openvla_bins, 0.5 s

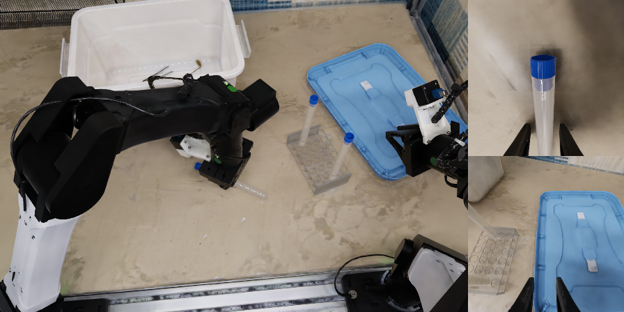R 301 -41 716, -35 -36 86, 90 -37 22, 24. L -13 44 788, 1 51 86, 46 -77 45, 30. Camera 714, 0 -51 -86

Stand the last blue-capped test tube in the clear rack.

128 128 128 128 128 128 66 128 127 125 128 128 126 0
